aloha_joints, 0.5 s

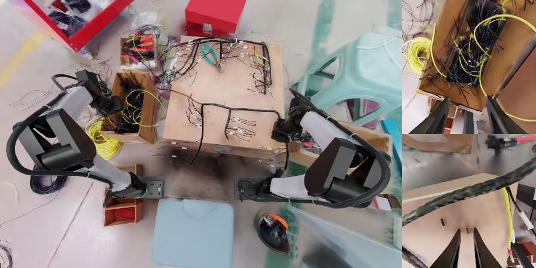R joints -17 95 52 -48 0 90, 253 -349 311, 0 0 -100, -95 31 0, 19. L joints 22 110 75 -44 0 0, 364 419 330, 18 8 -98, 37 -93 0, 54. Camera 54 -1 1011, 28 0 -96, 1 -100 0
[0.385, 1.924, 1.308, -0.765, 0.004, 0.006, 0.59, -0.304, 1.663, 0.915, -0.833, 0.005, 1.579, 0.20]

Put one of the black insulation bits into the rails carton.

[0.385, 1.923, 1.308, -0.765, 0.004, 0.006, 0.60, -0.303, 1.674, 0.921, -0.841, 0.008, 1.581, 0.10]
